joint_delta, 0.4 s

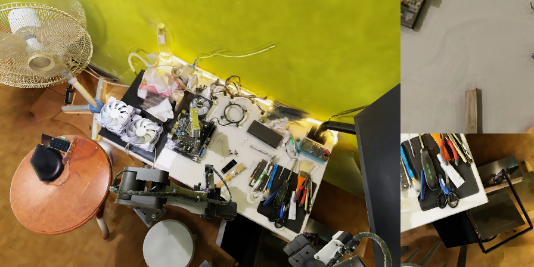R joints -13 76 97 -84 -7 -11, 272 -262 313, 47 2 -88, 0 -100 -2, 93. L joints -51 100 48 -40 -34 -93, 233 79 14, 41 37 -83, 66 -75 -1, 27. Camera 102 -20 1020, 24 26 -93, 73 -68 0

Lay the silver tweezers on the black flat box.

R500500500500500500501 L505507497515499506499
